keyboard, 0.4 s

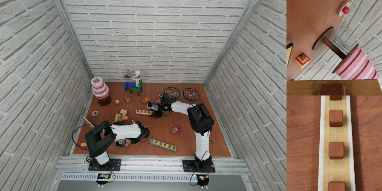R 80 868 496, -69 72 9, 12 -1 99, 57. L -156 765 343, -66 37 65, -63 -75 -21, 64. Camera 889, 1 79 62, 100 -1 0

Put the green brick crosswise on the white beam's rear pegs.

R> x43 L> x41
